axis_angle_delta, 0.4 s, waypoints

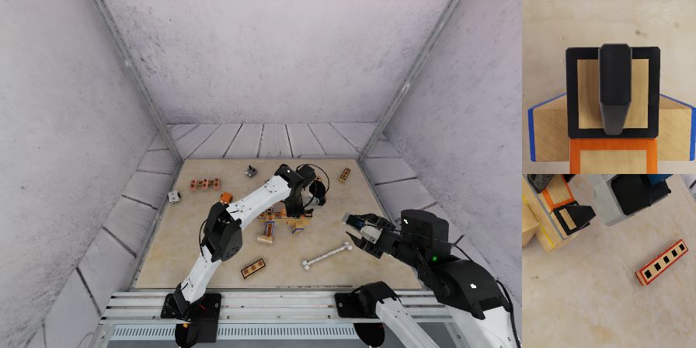R 186 -235 267, 70 32 -64, 70 -50 52, 57. L 295 -85 145, 1 -28 -96, -100 -1 0, 31. Camera -43 62 784, 65 0 -76, 0 -100 0

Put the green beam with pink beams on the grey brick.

right gripper: 5.8
left position: 0.0 0.3 -0.1; rotation: 0.98 0.12 0.14 1.2; gripper: 5.8
